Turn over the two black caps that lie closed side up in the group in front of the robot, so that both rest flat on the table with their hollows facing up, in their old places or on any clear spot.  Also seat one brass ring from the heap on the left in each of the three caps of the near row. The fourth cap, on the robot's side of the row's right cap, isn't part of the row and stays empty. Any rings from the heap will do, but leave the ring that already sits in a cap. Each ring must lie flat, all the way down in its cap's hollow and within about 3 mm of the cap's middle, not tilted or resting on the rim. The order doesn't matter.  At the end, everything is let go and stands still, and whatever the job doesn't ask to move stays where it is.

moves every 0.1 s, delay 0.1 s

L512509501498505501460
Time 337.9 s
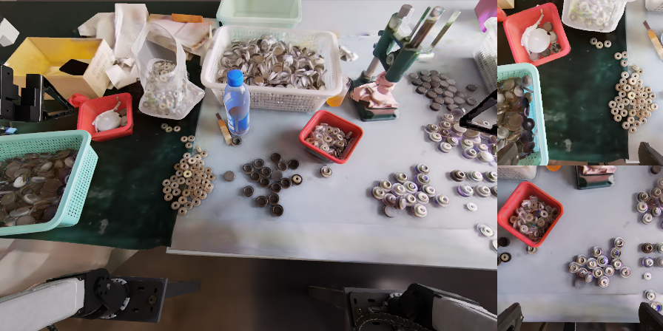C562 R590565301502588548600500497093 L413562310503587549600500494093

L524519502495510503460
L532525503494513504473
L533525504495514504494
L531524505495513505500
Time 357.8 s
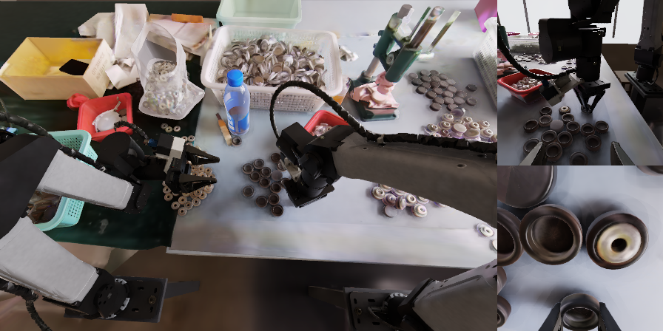C562 R532639295500600499592501540033 L479604303600500494494498400051

hold
hold
hold
hold
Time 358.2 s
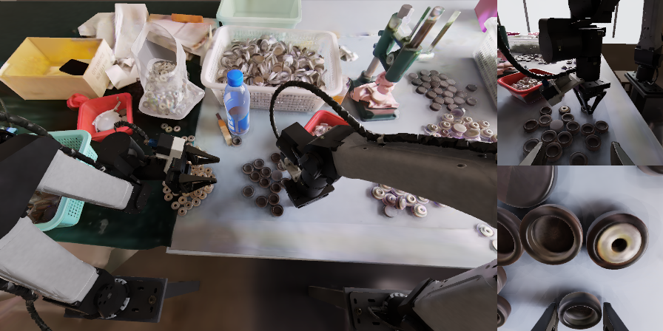C562 R532639295500600499592501540037 L479604303600500494494498400051

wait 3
R499489500
R499478500
R490472511
R480469522
R482476521
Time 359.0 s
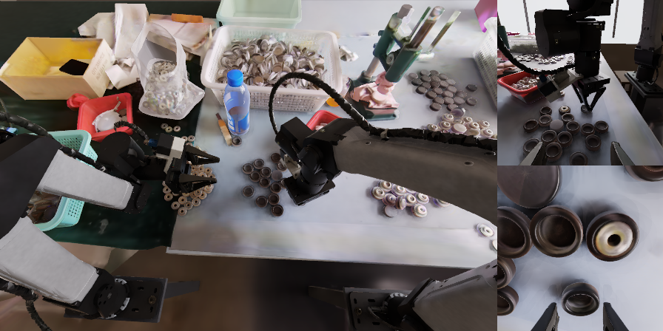C562 R529632299499600500592501540037 L479604303600500494494498400051

R483490518
R487499512497500497500
R484499515497500498500
R488497510
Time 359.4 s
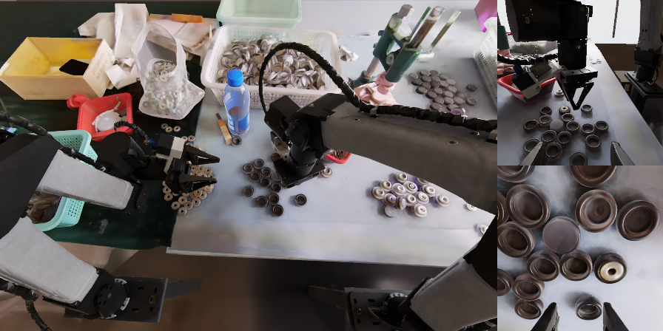C562 R524629306499600500591501541037 L479604303600500494494498400051

R490498508
R491501506
R490503508
R490503508
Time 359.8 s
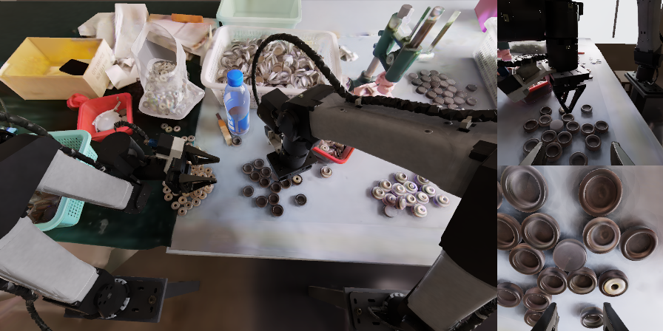C562 R521629309499600500591501541037 L479604303600500494494498400051

R491502506
R491501506
R491502506
R492502505
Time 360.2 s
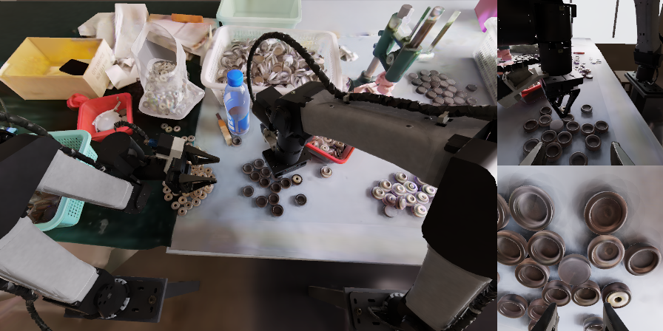C562 R519630312499600499591501541037 L479604303600500494494498400051

R493502504
R495501502
R496500500
R497500500
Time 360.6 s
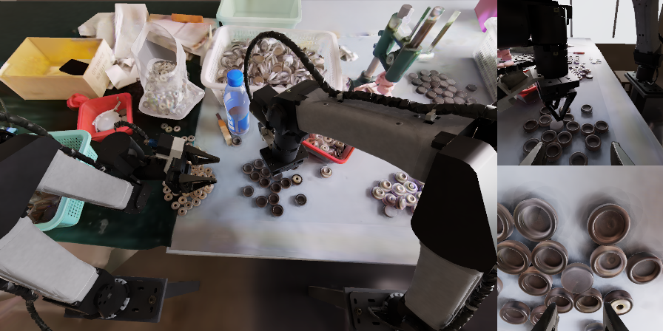C562 R518631313500600499591501541037 L479604303600500494494498400051

R497500500
R497500500
hold
hold
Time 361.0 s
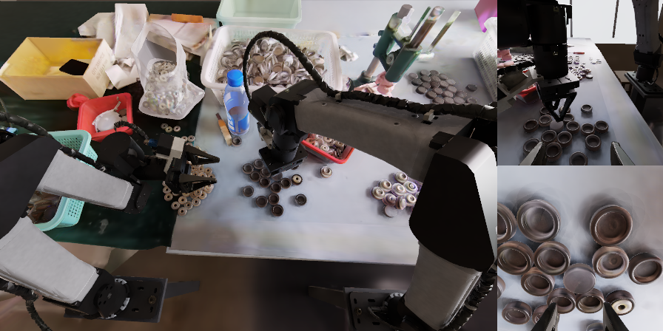C562 R517631313500600499591501541037 L479604303600500494494498400051

hold
hold
R500506500500504500500
R500512500500508500500
